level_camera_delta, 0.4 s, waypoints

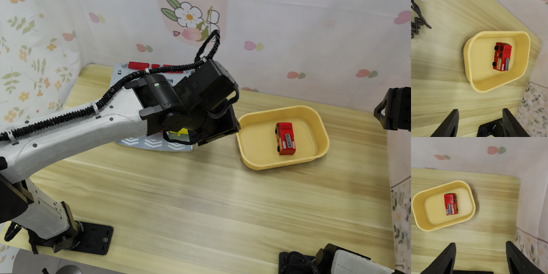R 352 442 257, 3 88 47, 99 2 -10, 59. L 49 562 285, 50 84 22, 84 -53 10, 49. Camera 741, 0 90 43, 100 0 0

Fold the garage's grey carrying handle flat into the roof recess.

R500500500500500500501 L500511502501501500501
